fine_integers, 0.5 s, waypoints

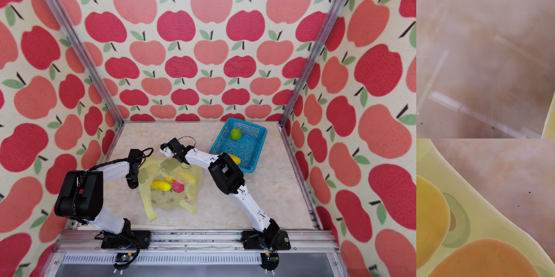R 364 179 34, 12 61 -78, 75 -57 -33, 82. L 276 309 19, 17 8 -98, 49 -87 1, 5. Camera -129 -59 879, 64 1 -77, 0 -100 -1
36440,17909,3405,-23352,-10035,-4982,8199,27610,30947,1853,-29917,-7783,-2845,483

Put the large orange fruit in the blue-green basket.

36513,17988,3469,-23346,-10034,-4993,6656,27605,30960,1832,-29900,-7808,-2839,206
